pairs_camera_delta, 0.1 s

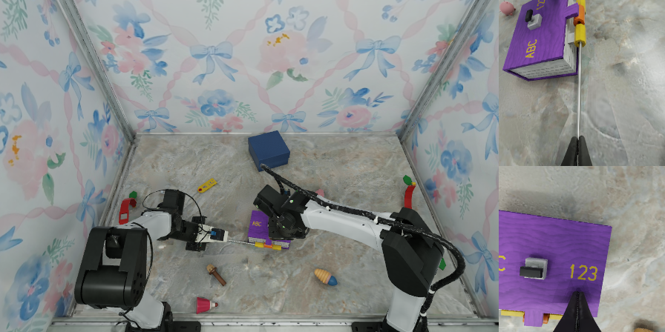R 105 204 879, 1 41 91, 100 1 -2, 0. L -97 226 894, 73 34 60, -15 93 -34, 3. Camera 881, 0 -62 -78

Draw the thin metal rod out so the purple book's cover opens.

R: position x=+9 y=-42 z=-23 rotation rx=+0.1 ry=-0.3 rz=+0.4 | L: rotation rx=-0.1 ry=-0.1 rz=+0.0 grip=-3
